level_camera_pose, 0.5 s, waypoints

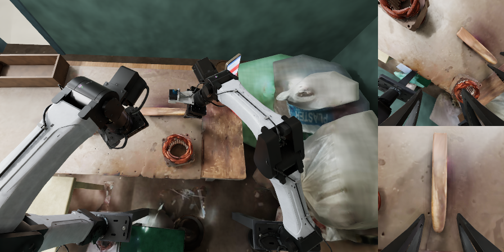R -11 673 328, -53 85 1, 1 -1 100, 60. L -181 531 182, -9 99 10, 82 1 58, 73. Camera 702, 0 93 36, 100 0 0
R497668332447585501501499600060 L455633296491599510582501558073

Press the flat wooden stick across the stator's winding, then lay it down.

R497675331448585499502502600017 L455633296491599510582501558074
